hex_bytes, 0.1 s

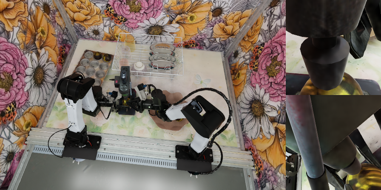R -58 791 362, -94 26 21, 33 59 74, 23. L -81 850 387, 99 16 6, 7 -4 -100, 57. Camera 895, 2 89 46, 100 -2 0

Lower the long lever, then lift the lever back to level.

87477B7C780B82D82DC2E800800800800800800686
